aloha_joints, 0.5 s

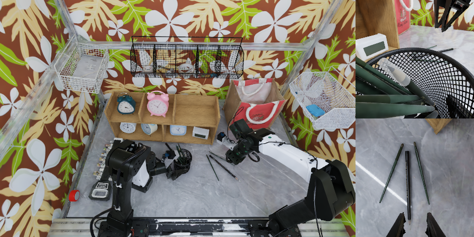R joints 25 88 63 -51 -4 -17, 282 -159 92, 18 17 -97, 68 -73 0, 30. L joints -20 117 20 81 48 12, 282 66 47, 34 -92 -19, -94 -35 1, 83. Camera -124 97 872, 64 -1 -77, 0 -100 1
[-0.357, 2.049, 0.347, 1.414, 0.832, 0.212, 0.89, 0.433, 1.530, 1.093, -0.884, -0.072, -0.299, 0.32]

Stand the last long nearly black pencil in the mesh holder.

[-0.357, 2.049, 0.347, 1.414, 0.832, 0.212, 0.83, 0.504, 1.718, 1.234, -1.012, -0.011, -0.240, 0.32]
